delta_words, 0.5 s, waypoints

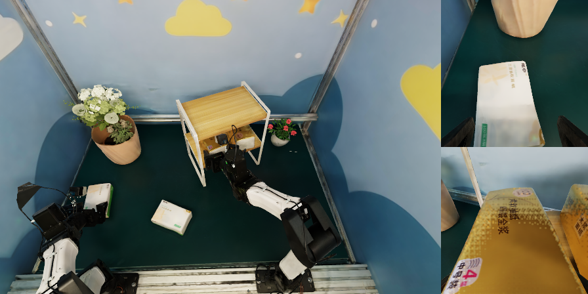R 5 692 529, -40 26 88, 91 1 42, 91. L -466 806 340, -2 57 82, 100 -1 3, 92. Camera 893, 2 79 62, 100 -3 0

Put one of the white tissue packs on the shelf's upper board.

R right 9 up 8 near 83 tipnear 1 ccw 5 tipright 1 open 1 L right 0 tipaway 0
